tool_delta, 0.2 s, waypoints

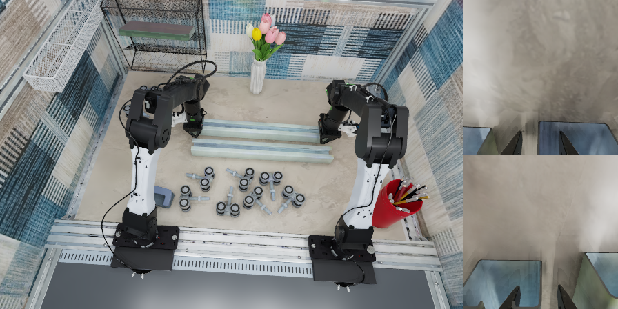R 366 849 577, -2 100 -2, -5 -2 -100, 31. L -127 861 608, -2 100 -2, 6 2 100, 30. Camera 877, 1 86 51, 100 -2 0

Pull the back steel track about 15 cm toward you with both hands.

R499500498501501501495 L493497487499498500506
